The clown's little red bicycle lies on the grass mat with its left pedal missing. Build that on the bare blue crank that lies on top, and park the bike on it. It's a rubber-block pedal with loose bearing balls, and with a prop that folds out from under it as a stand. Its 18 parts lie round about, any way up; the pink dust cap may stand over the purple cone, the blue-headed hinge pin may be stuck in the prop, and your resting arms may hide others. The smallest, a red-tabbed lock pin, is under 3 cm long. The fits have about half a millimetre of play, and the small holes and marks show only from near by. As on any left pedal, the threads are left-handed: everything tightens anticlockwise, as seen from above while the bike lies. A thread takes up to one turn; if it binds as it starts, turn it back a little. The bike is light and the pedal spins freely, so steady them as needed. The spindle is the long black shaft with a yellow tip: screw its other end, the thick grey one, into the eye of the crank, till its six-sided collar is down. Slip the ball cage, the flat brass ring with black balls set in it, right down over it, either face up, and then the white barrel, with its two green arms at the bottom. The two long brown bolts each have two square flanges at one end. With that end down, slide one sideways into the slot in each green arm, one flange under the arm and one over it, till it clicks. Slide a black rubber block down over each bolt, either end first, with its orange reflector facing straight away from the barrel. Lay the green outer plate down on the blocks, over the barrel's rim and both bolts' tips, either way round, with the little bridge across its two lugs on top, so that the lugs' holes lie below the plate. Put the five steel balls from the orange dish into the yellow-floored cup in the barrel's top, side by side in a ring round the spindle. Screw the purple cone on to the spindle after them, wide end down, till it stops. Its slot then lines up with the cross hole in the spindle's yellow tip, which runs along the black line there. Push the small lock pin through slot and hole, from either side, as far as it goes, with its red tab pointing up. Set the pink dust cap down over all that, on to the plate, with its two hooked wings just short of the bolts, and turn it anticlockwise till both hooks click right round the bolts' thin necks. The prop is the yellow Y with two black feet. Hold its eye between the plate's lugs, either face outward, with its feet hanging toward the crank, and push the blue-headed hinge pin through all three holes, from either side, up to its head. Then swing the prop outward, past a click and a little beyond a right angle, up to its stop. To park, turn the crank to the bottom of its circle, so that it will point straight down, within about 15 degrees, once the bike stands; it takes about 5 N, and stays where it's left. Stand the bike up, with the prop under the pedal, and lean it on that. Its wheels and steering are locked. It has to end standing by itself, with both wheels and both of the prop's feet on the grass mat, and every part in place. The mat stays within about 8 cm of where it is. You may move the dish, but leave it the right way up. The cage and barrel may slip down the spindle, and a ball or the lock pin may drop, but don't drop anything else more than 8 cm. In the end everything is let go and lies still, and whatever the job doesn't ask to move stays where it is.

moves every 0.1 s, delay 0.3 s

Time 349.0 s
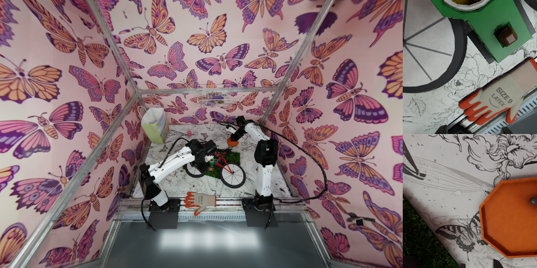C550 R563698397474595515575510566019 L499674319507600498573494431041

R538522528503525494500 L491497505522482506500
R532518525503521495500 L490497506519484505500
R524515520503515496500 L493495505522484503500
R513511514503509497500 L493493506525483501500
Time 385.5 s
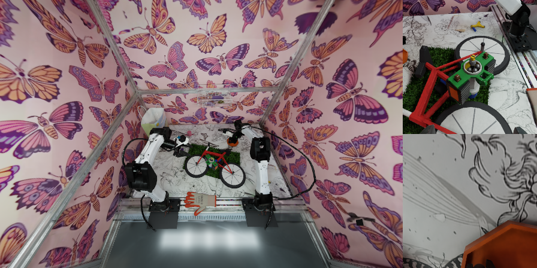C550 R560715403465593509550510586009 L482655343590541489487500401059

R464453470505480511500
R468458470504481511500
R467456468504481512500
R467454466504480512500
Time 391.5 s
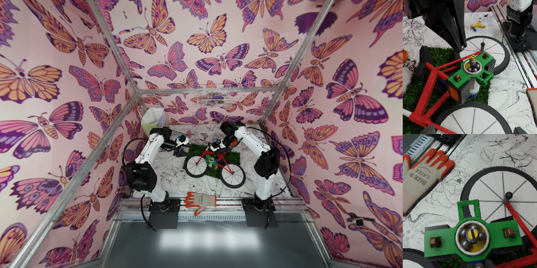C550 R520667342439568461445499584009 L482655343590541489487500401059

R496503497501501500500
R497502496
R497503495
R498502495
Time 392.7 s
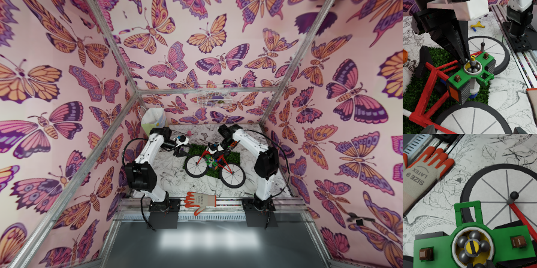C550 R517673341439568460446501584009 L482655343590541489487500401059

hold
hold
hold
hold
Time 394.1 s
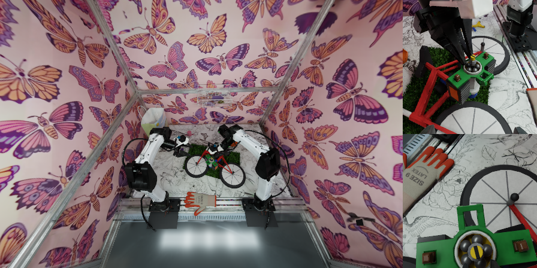C550 R517672340439569461446500584015 L482655343590541489487500401059

hold
hold
R503496499499499499500 L496512509499497505500
R508492497497498499500 L491524518498494511500
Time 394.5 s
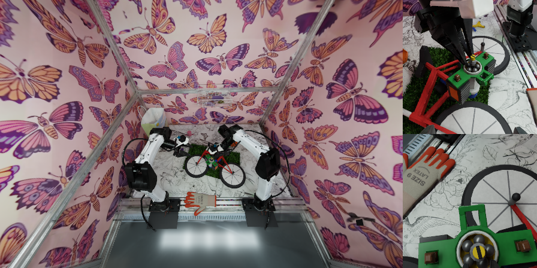C550 R517672340439569460446500584015 L482655343590541489487500401059

R508493497498498499500 L491524517498494511500
R507490502496502502500 L488532521496492513500
R505486507494505505500 L486539523494490514500
R503484509494506507500 L487538522494490513500
R499482511493509511500 L484540525494488514500
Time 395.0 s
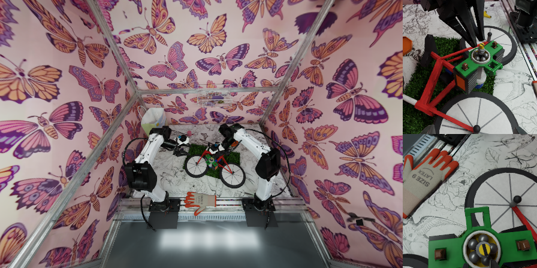C550 R519669339440569459444501583015 L481659347588548492491500400059

R497484511491512514500 L483540527495487515500
R496487510491511513500 L484535524496488513500
R496487508490513514500 L482537526495487513500
R495483506490514516500 L480538528496485514500
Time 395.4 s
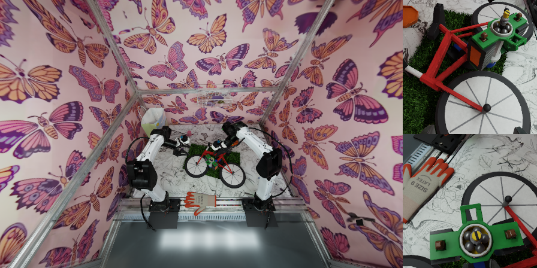C550 R520665342433564461450500586015 L477668352582558497501494400059

R495484504492512514500 L483532524496487511500
R495482506492513515500 L481534525497485512500
R495481508491514517500 L479534528497483513500
R496485507492511514500 L482529523498486510500
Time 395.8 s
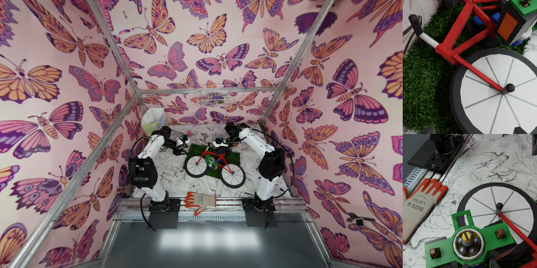C550 R520664344424554463459505591015 L473676358575566503512491401059

R496482510492512515505 L479530525498484511496
R495480512492513517505 L477532527499481511500
R498482508491514516500 L473535530498478512500
R499480507492513516500 L470538532498476512500
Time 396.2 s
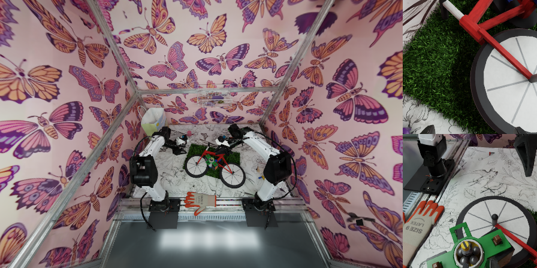C550 R520661344414541470471510595016 L467685364566575511528490404059

R499479507494511515500 L468536533499475512500
R499480507495509514500 L467535532500474512500
R499481507496508513500 L466532531502474511500
R499481507498507512500 L466530530503474511500
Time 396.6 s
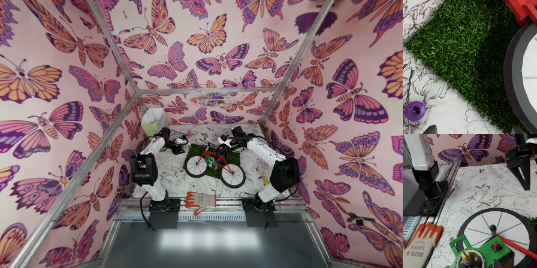C550 R521660344407528478483519597019 L460694370555582519546490412056

R499481506499507511500 L474521524503480508500
R499480506500507511500 L483512519503487506500
R499480505500507511500 L491506514503493503500
R499480504500507511500 L494504510503495502500
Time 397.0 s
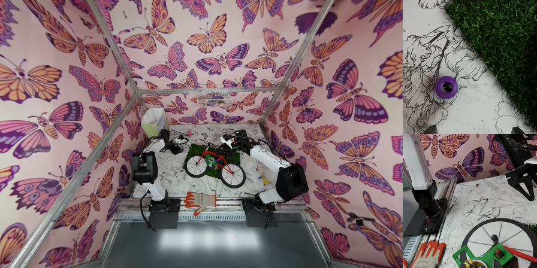C550 R521659344403519485490526596019 L452702376541587529565494425056

R500478505500508511500 L496505508502497502500
R500477505500510512500 L496505507502497502500
R501474507499513514500 L497505505
R501472508498515516500 L498504502
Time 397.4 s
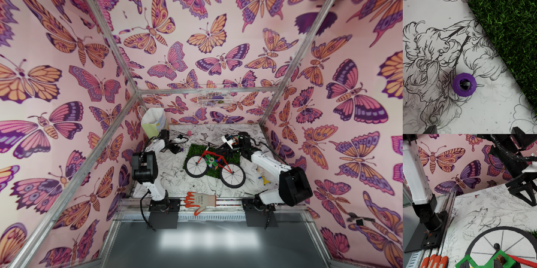C550 R521658344401512490494530595019 L450703378536587532570497429056

R503471509496518518506
R503470508494520520506
R504472507493521521500
R505472508492522522500
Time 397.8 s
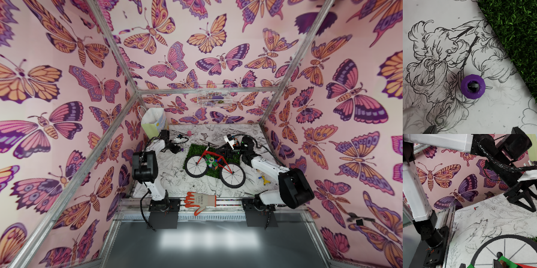C550 R522656345400502500500539592020 L448705380534587535572499431056

R507471509492523523500
R509471510491524523500
R511471510491525523500
R513472511491525523500
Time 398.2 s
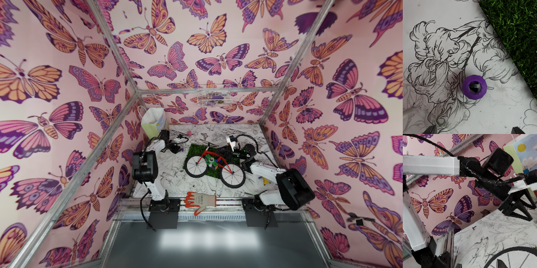C550 R521655345402491517510552585025 L448705380534587535572500431056

R514473511491526523500
R516475511491526523500
R517475510490526523505
R519476510490526523505
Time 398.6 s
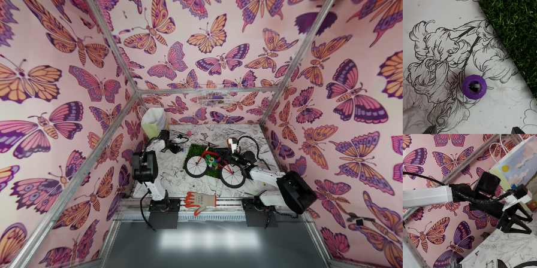C550 R521653346409481537516564575025 L448705380534587535572500431056

R520476510490526524500
R521479510490526524500
R520480507489525524500
R519479504489525524500
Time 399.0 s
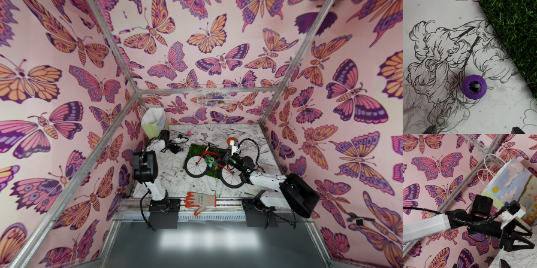C550 R521651346419475553520574564029 L448705380534587535572500431056

R518478502489523523500
R518477503491522522500
R518476505493519520500
R516477505493518520505
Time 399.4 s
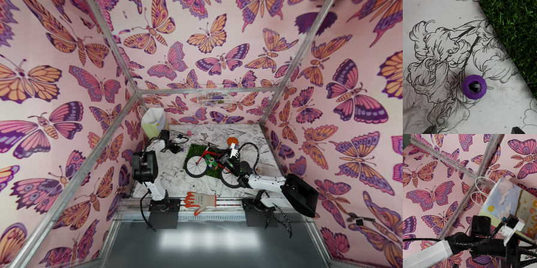C550 R520650345436473572518585549029 L448705380534587535572500431056

R514480504492517519505
R511482503492516518500
R510488504494513514500
R511494505496510510500
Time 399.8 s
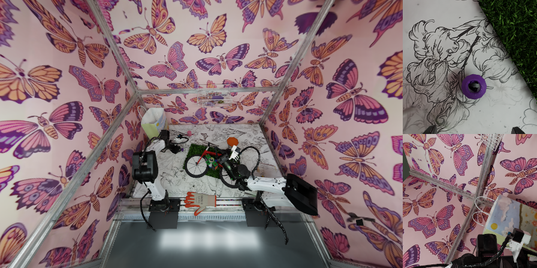C550 R521646344449472581514590540031 L448705380534587535572499431056

R510497505498507507500
R508495503499505506500
R506495502500503506500
R505494501500503506500
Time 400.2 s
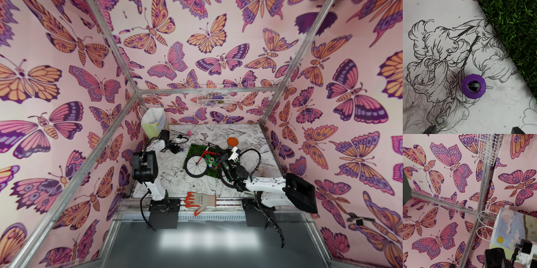C550 R522643344462472588508594533034 L448705380534587535572499431056

R504493501500502505500
R503493500501501504500
R503494499501500503500
R502496499
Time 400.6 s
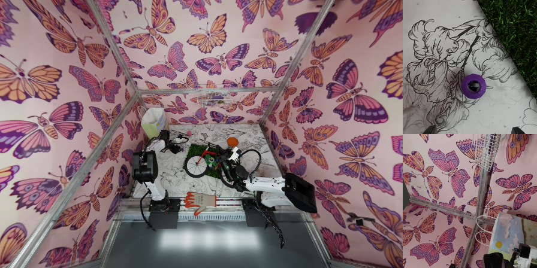C550 R523644345465473590508594532034 L448705380534587535572499431056

R501498499
hold
hold
L504505506501502500500
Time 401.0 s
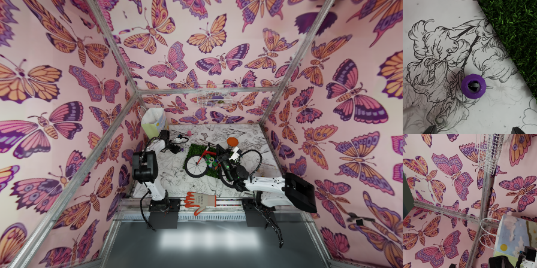C550 R524642345466471590505594532034 L448705380534587535572499431056

L508511512502503500500
L511518514502503500500
L512519515503503500500
L512515514503503500500
L509511512503502500500
R499502500 L507510511503501499500
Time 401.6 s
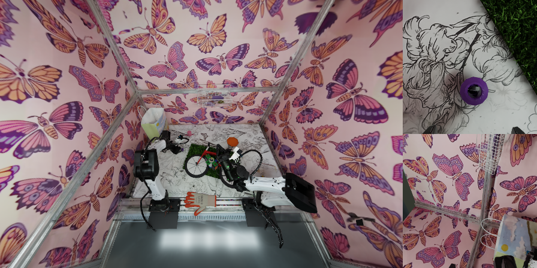C550 R524642345467471590505594533034 L449709380534588533572498431056

R499502500 L506508510
R499502500 L506508509
R499502500 L507508508502501499500
R499502500 L507508507
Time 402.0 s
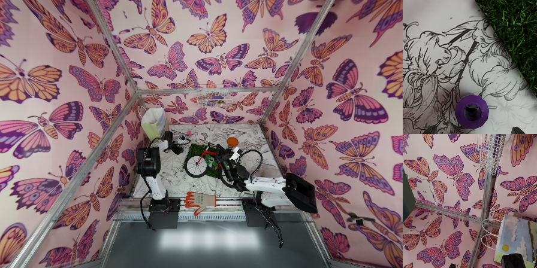C550 R524641345467470590504594533034 L452713382535588532570498429056

R499502500 L507508507
R499502500 L506505507
L505503506
R499502500 L504502505
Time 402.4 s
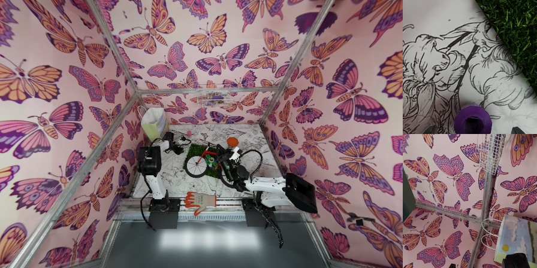C550 R524641345467470590504594533034 L453717384535588532570499428056

L503501504
L503501504
L503501503
L503501503
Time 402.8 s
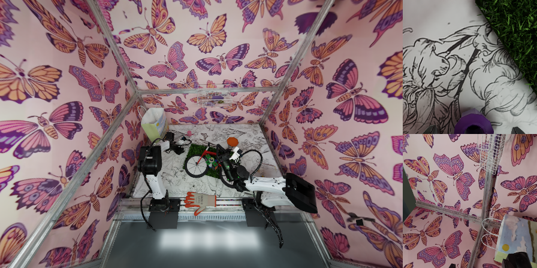C550 R524641345466470589504594533034 L453717384535588533569499428056

L502500502
L501500502
hold
hold
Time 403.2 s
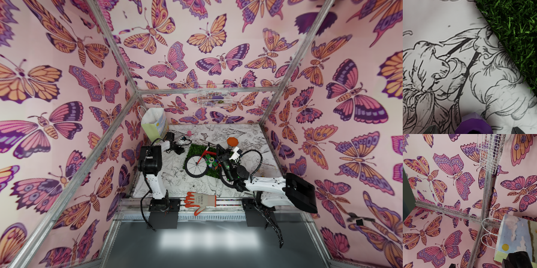C550 R524641345466470589504594533034 L454718385536587533569499428056

hold
hold
L500499500499500500460
L500499500499500501460
L500499500499500501462
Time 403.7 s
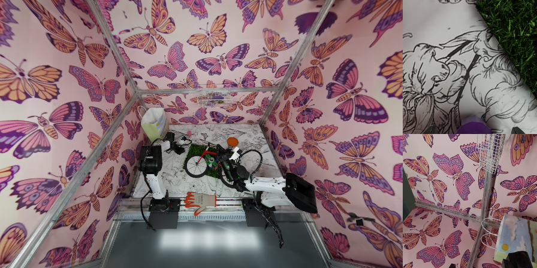C550 R524642345466471589504594533034 L454718385536587534569499428056

L500499500500500501474
L500499500500500501474
L499499500500500501474
hold
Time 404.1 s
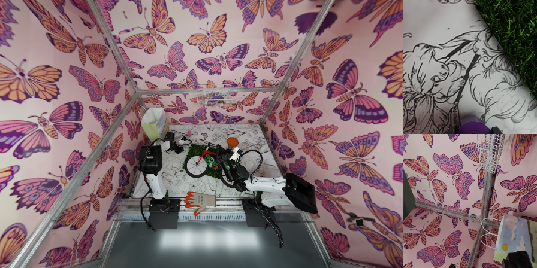C550 R524642345466471589504594533034 L454718385536587534569499428027

hold
hold
hold
L499499501
L499499502
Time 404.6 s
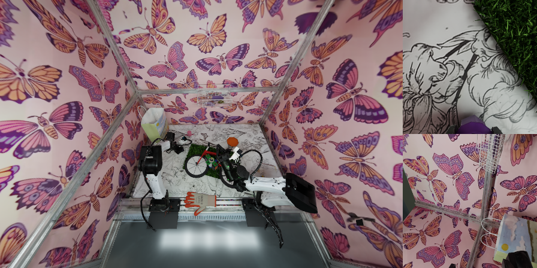C550 R524642345466471589504594533034 L454718385536587533569499428027

L499499501
hold
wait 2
L501494497497499499490
L502489492495498498490
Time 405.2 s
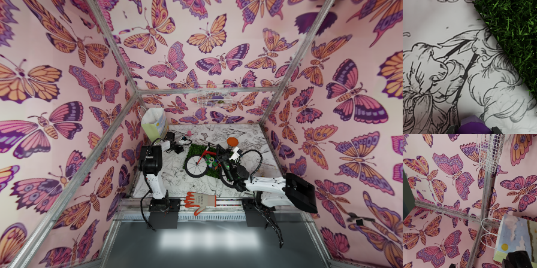C550 R524642345466471589505594533034 L454718385536587533569499428027

L510475495493492492490
L518462499493487487490
L528452504494484482490
L535446507494483479490
L538448504492482477490
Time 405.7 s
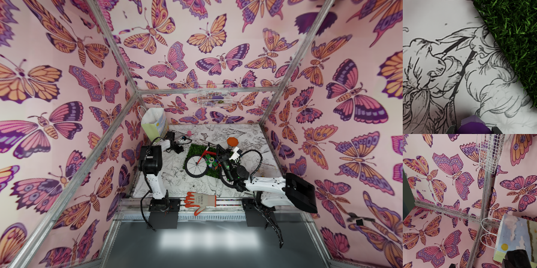C550 R524642345466471589505594533034 L455716384536589530572494431027

L539452500490482476490
L538455496487483476490
L538454494486483476490
L538452494486484476490
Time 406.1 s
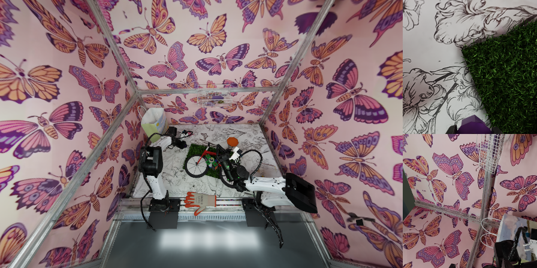C550 R524642345466471589505594533034 L464704387544584532580479444027

L538451492485484476490
L537450490484485477490
L537449489484486477490
L536448486483487477490
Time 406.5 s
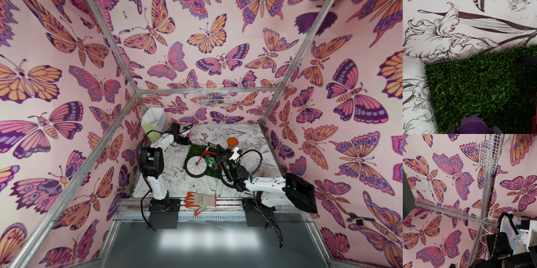C550 R524642345466471589505594533034 L475694387554579529582457462027

L535448484482488477490
L534448482481488478490
L533447481480489479490
L532447478479490479490
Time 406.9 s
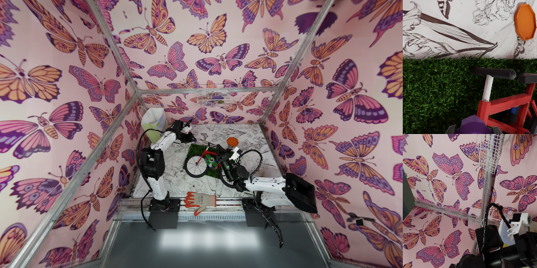C550 R524642345466471589505594533034 L486683385564572525577438482027

L531447477478491480490
L529448474477491481490
L528448473477492481490
L528446470477494482490
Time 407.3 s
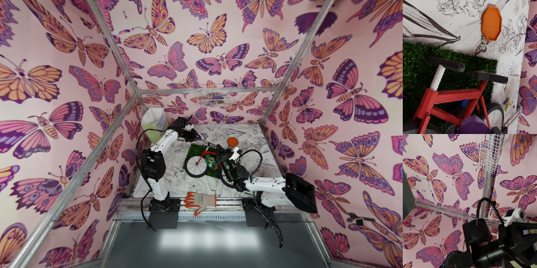C550 R524642345466471589505594533034 L496672381573565520566425504027

L528443468476495482490
L527442466476496483490
L525442463475497483490
L522444461475497485490
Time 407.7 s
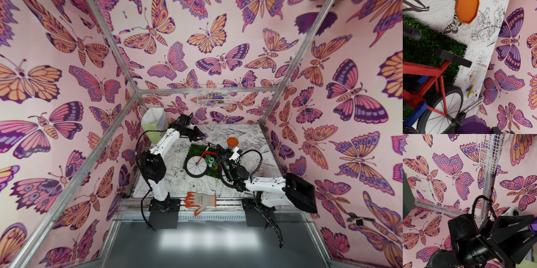C550 R524642345466471589505594533034 L505660375581558513553420527027

L521444460474498485490
L513457469481499489490
L506470479488500492490
L500482487494501495490
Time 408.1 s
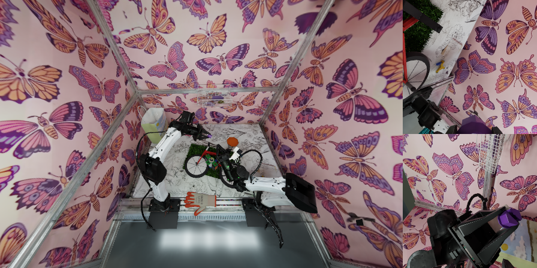C550 R524642345466471589505594533034 L513646366587549505541422547027

L499487491497501496490
L499486492499501496490
L499486493500501496490
L499487494501501496490
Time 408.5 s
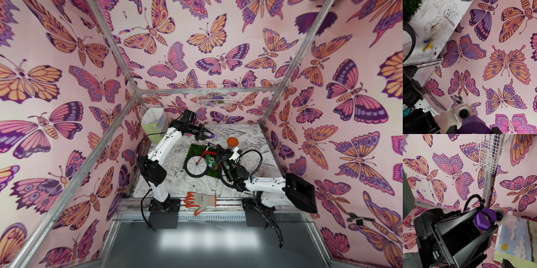C550 R524642345466471589505594533034 L517640361589545500537427557027

L498489496502501497490
L499494498
hold
L500502503
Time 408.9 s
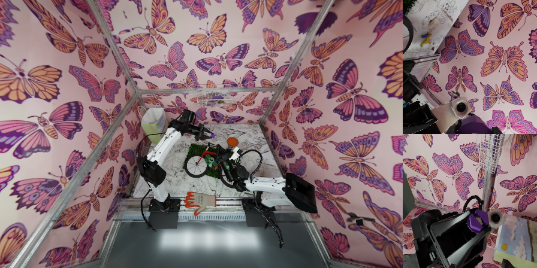C550 R524642345466471589505594533034 L516638360590543499536427558027

L500503503
L500503503
L500503502
L500504502
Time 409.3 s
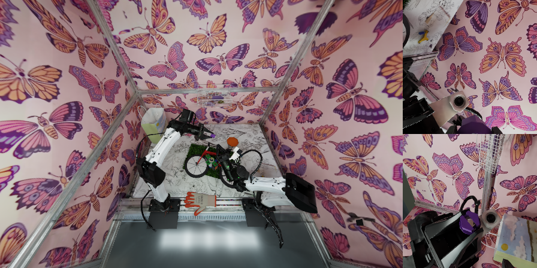C550 R524642345466471589505594533034 L516636359591542498535426557027

L500504501
L500504501
L500504501
L500503501
L500503501
L500503501
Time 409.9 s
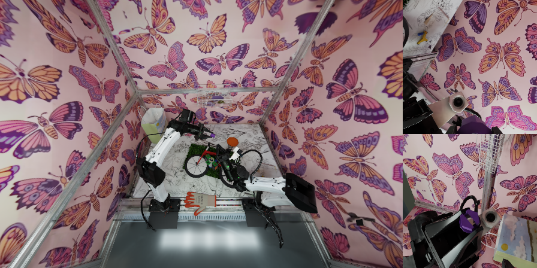C550 R524642345466471589505594533034 L516636359591541499535425557027

R497493504504499500500 L500503501
R493486507509498500500 L500502501
R490483516511498500500
R492477522511499501500
R494473522511500502500
R496475511509499503500
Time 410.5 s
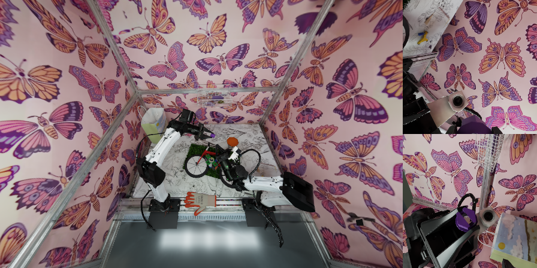C550 R522643346464470589508594534034 L516636359591541499535426557027

R496480509507499503500
R496483509505499503500
R497483512504500503500
R498484510503500503500
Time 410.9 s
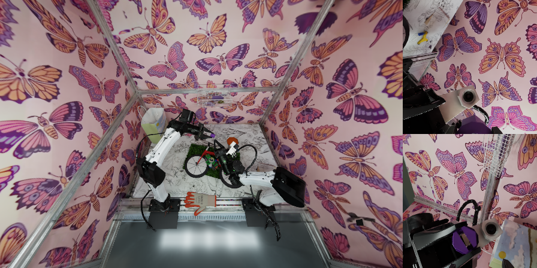C550 R520641353464466587510591540034 L516636359591541499535426557027

R498485509503500503500
R497487509502500503500
R496488510
R497488509
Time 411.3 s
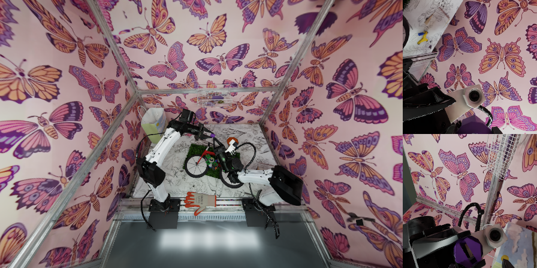C550 R519639356465464586510590542034 L516636359591542499535426557027

R498489507
R498491505
R498493503
R499493503
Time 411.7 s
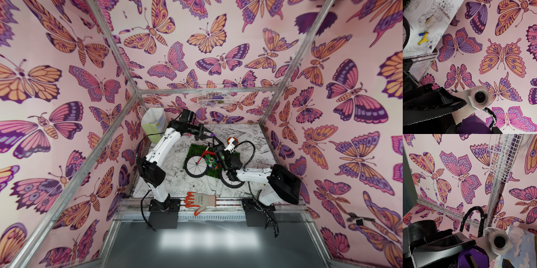C550 R519638358466463586510590542034 L516637360591542499535426557027

R499492502501499503500
R499492502501499503500
R500493502
R500496501
